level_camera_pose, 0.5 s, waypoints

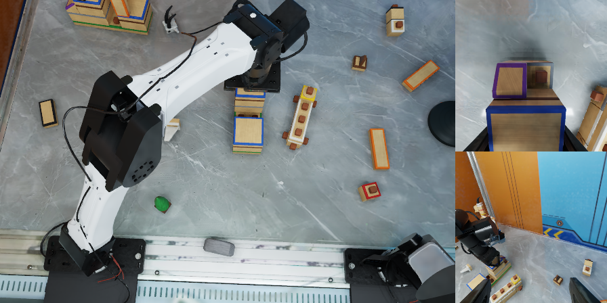R 392 431 261, -56 10 82, 83 12 55, 71. L 57 697 389, 2 97 24, 100 -1 -6, 64. Camera 792, 1 95 32, 100 -1 0
R598608315444510582583512555071 L514674347502597524600499494064

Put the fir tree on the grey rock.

R598608315444511582583511555072 L514676346502597524600500494081
